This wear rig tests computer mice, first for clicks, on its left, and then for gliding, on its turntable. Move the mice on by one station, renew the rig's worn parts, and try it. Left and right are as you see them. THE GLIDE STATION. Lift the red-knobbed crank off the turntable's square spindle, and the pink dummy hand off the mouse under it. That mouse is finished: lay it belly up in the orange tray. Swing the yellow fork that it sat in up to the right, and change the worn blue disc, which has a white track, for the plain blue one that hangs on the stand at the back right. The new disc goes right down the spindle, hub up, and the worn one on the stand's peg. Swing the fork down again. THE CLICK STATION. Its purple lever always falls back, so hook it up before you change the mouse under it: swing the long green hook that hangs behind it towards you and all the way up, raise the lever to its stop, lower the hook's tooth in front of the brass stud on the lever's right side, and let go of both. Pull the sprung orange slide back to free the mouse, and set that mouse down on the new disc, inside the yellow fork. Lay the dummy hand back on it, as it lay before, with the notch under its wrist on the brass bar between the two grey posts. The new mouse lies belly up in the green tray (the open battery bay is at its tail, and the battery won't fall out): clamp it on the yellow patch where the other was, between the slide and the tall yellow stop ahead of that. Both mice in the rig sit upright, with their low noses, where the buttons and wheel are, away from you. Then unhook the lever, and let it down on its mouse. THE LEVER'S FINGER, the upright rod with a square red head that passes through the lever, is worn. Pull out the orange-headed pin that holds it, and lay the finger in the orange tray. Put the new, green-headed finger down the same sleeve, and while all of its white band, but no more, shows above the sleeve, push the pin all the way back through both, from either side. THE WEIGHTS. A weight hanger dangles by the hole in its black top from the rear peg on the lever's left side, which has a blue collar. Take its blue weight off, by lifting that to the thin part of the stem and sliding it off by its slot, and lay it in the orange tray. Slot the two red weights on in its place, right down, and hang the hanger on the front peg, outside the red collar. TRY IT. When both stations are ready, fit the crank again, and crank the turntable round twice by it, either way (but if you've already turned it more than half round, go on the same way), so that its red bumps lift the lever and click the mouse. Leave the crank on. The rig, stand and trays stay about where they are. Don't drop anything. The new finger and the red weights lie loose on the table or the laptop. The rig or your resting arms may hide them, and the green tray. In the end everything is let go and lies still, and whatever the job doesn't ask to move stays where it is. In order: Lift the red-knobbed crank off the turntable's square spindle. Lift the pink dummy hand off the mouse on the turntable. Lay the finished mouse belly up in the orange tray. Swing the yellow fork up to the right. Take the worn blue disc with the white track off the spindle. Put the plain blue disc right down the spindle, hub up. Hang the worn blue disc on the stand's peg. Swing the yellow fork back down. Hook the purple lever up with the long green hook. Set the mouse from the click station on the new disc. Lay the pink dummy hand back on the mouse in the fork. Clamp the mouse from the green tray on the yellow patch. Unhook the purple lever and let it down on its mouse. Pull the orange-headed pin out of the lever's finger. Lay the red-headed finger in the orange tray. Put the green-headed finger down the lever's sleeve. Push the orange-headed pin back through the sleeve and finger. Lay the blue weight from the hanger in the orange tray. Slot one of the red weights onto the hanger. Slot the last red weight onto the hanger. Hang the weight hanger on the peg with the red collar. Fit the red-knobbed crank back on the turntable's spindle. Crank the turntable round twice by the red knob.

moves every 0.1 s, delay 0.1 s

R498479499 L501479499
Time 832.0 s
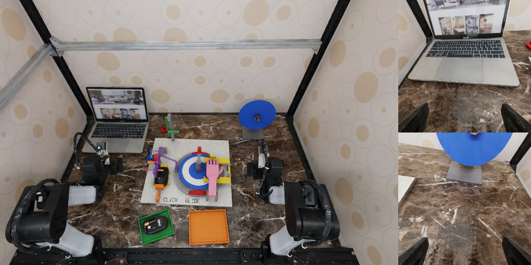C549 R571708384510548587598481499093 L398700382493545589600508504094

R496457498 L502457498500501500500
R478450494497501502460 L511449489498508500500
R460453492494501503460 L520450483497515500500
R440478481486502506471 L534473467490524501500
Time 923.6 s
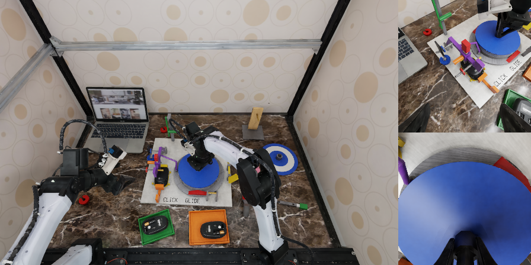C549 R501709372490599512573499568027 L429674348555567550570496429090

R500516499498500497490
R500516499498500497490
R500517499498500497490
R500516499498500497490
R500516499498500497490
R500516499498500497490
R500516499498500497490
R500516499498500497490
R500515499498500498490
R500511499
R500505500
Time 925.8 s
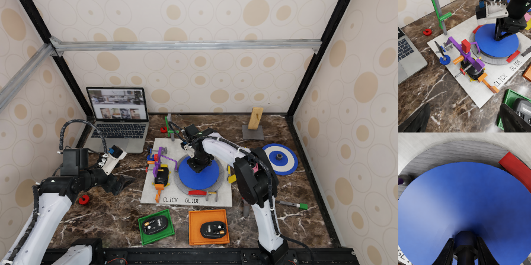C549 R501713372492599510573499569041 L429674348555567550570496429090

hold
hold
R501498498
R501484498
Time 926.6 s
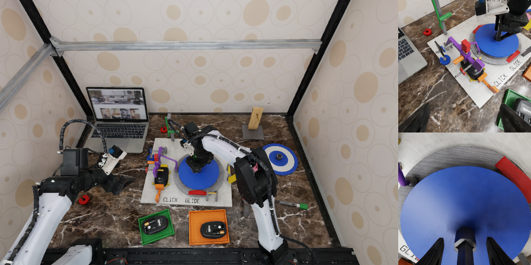C549 R500708373492599510573499569054 L429674348555567550570496429090

R544449503501504500506
R565449506502505500500
R576447511503506500500
R577450511504505500500
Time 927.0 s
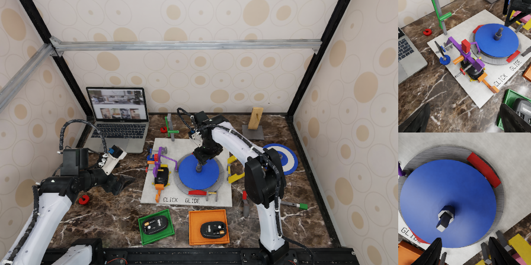C549 R512696376493599512576498564060 L429674348555567550570496429090

R574454508504504500500
R571460508503502500500
R569463509504502501500
R566471509503502501500
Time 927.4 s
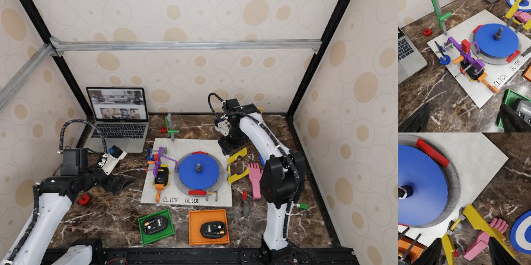C549 R537687382495599514582496557060 L429674348555567550570496429090

R563479507502501502500
R561490507501501502500
R561500509500501502500
R563514511499501502500
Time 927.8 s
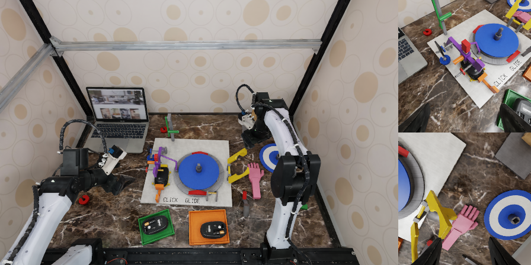C549 R560684386497599516586495550060 L429674348555567550570496429090

R565525514497501502500
R566529516498502501500
R566528519499502501500
R557527518500501501500
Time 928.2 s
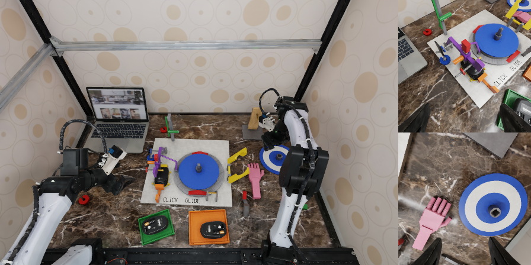C549 R583694389497599511590498544060 L429674348555567550570496429090

R549528517501500501500
R528534511
R512539507502498502500
R501526505502497502500
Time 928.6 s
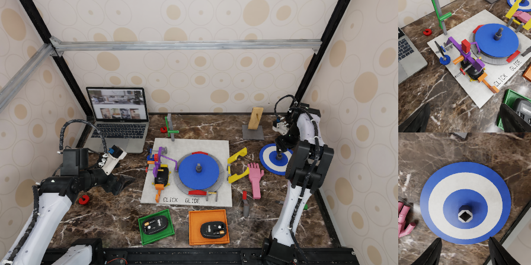C549 R599706392498600509592498540060 L429674348555567550570496429090

R497513505502497502500
R498501506503498501500
R497498504503498502500
R496498501
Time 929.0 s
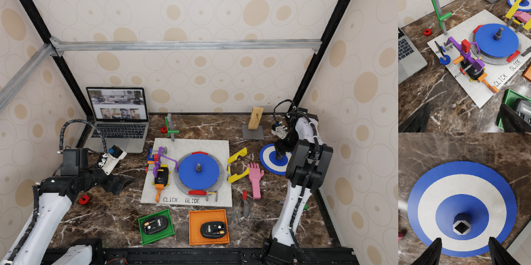C549 R600712393499599510591497541060 L429674348555567550570496429090

R496497500
R496497499
R496497499
R496496499
R495496498
R495497498
R496497498
R496496498
R496496498
R496496498
R495496498
R496496498
R496496498
R496496498
R495496498
R496496498
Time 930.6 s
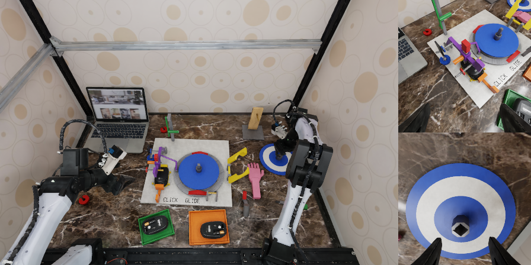C549 R600712394498599511591497542060 L429674348555567550570496429090

R496496498
R497496498
R497496498
R497496498
R497504498
R497510498
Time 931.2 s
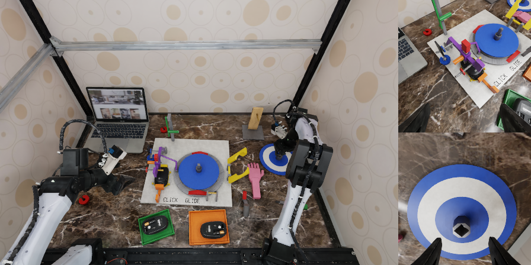C549 R600712394498599511591497542060 L429674348555567550570496429090

R497515499
R498509501
R499508503
R499508503
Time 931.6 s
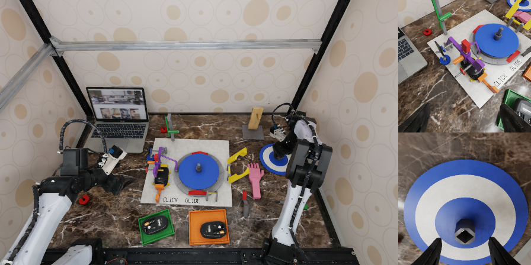C549 R599716393497599510591499542060 L429674348555567550570496429090

R498510502
R498510502
R498511501
R498512501
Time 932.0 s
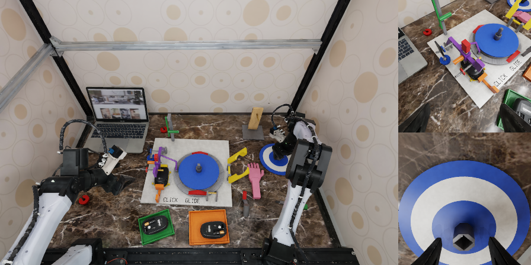C549 R599718393497599511591498542060 L429674348555567550570496429090

R497511501
R498508501
R498506500
R497506500
